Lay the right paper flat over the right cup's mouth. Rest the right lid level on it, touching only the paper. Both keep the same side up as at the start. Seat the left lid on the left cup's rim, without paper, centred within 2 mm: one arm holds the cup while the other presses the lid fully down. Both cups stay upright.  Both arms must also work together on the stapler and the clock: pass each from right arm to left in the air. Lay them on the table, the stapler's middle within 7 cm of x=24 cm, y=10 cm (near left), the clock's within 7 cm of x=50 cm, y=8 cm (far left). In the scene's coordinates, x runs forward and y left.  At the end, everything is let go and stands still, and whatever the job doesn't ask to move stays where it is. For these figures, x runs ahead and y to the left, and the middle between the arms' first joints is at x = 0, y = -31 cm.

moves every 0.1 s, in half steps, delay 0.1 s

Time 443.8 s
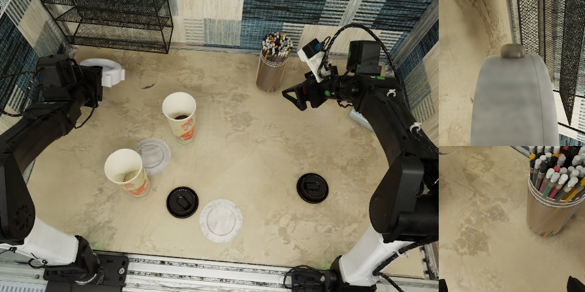C565 R554665372446566553575508566092 L418668383506554584517417553042

R578546492482500476500 L466572505486486477490
R564542489485500481500 L469566502486488483490
R564544483482500481500 L482566498489490486490
R567544483482498481500 L496562498492496488490
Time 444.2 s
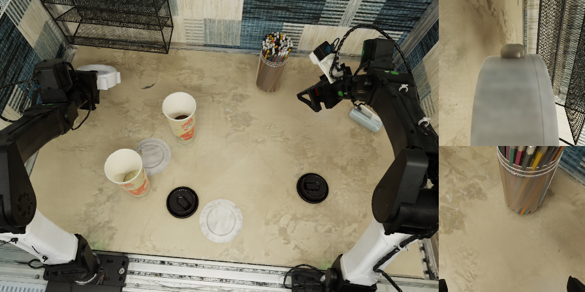C565 R565669373455573551576502564092 L413675384505556582508417556042

R578544486482500478500 L499566501492498491490
R563538484483500483500 L497560500493498493490
R561540480482498481500 L496556498492498494490
R564540480482498481500 L497552497493498496490
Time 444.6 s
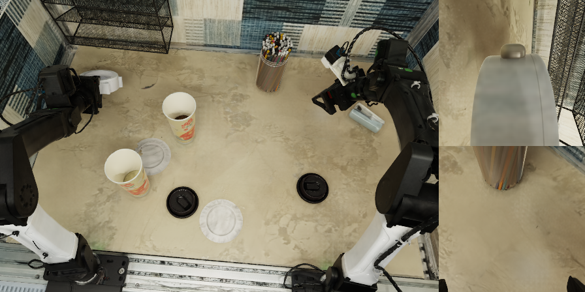C565 R577672373464579549577496563092 L413681384506557582506418556042

R577544482479498478500 L497554500493498496490
R561540480481498485500 L497550497493498496490
R564540477479498484500 L499552496493498496490
R564542472479496484500 L499548496493498496490
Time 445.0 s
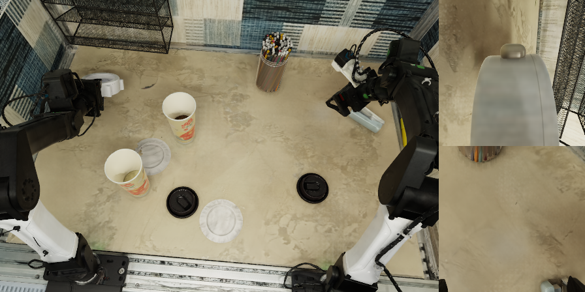C565 R588676373472585546577491564092 L413684384506556582506417556042

R574542473478496480500 L499550496493498496490
R560538473481498485500 L499546496493498496490
R560540470478498485500 L499546493490498496490
R562540466478496485500 L497544494490498496490
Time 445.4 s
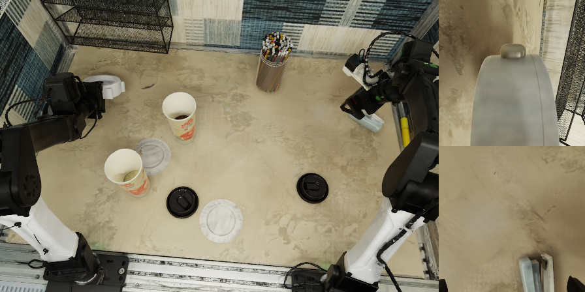C565 R599679372481589542575486564092 L413687384506556583506417556042

R574542468476496484500 L497546494492498497490
R557538467478496488500 L499544493490498496490
R553536463478496491500 L499540493490498496490
R542534460478494491500 L499536493490498496490
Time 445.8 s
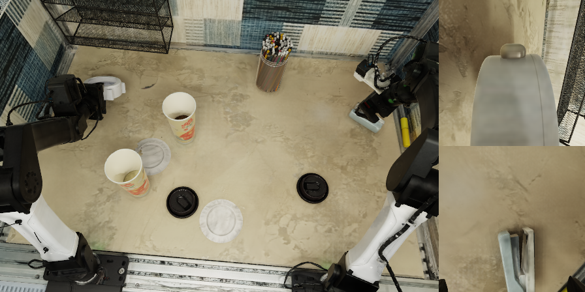C565 R611683370489592537574482565092 L413688384506556583506417555042

R541532461479494492500 L499534493490498496490
R536532463479496495500 L499534493490498496490
R523528467482498498500 L499536493490498496490
R516526468482498501500 L499530493492498497490
